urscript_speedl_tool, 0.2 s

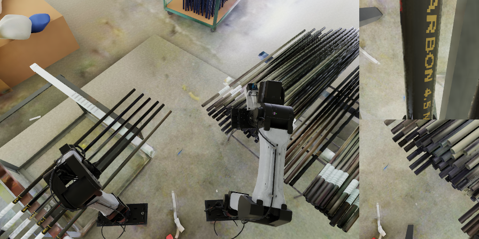R 239 656 384, -1 87 48, 100 -1 3, 95. L -408 976 255, 4 100 -1, -80 4 60, 17. Camera 978, -1 86 50, 100 1 0

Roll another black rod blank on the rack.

speedl(in_tool([0.000, 0.000, 0.000, 0.00, 0.00, 0.00]), a=5) # right
rq_move(0) # right
speedl(in_tool([-0.003, 0.002, -0.023, -1.07, -0.08, 0.01]), a=5) # left
rq_move(243) # left
